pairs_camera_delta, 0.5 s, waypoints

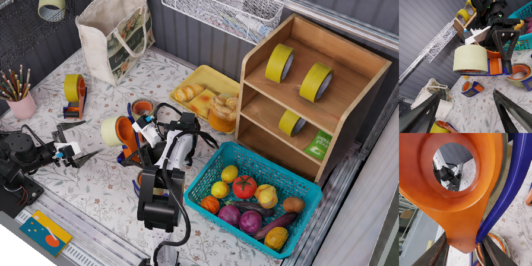R -194 71 1283, -87 17 47, 41 -31 86, 47. L -324 15 1254, 87 -36 34, 31 93 20, 89. Camera 1248, -1 -59 -81

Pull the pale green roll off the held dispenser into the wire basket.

R: position x=-1 y=-1 z=-1 rotation rx=+0.0 ry=-0.4 rz=+0.3 grip=-45 | L: position x=+7 y=+5 z=-12 rotation rx=+0.8 ry=+2.3 rz=+2.3 grip=+1
